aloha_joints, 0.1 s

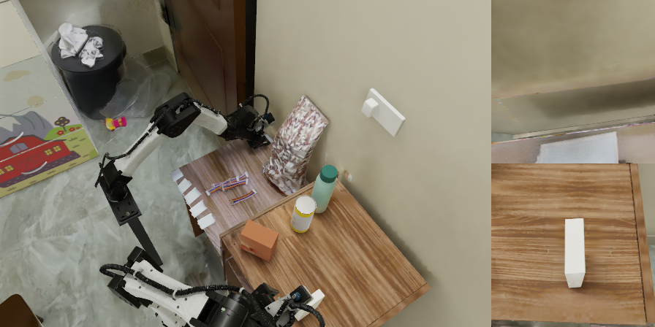R joints -60 74 91 -81 -39 -52, 220 -416 401, 71 3 -70, 4 -100 0, 94. L joints 1 148 94 10 6 6, 608 242 13, 71 -10 -70, -14 -99 0, 54. Camera 46 -520 1285, 28 46 -84, 85 -52 0
[0.014, 2.578, 1.634, 0.169, 0.112, 0.110, 0.58, -1.041, 1.296, 1.583, -1.412, -0.682, -0.913, 1.00]

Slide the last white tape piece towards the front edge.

[0.014, 2.584, 1.637, 0.133, 0.108, 0.111, 0.43, -1.041, 1.296, 1.583, -1.412, -0.682, -0.913, 1.00]
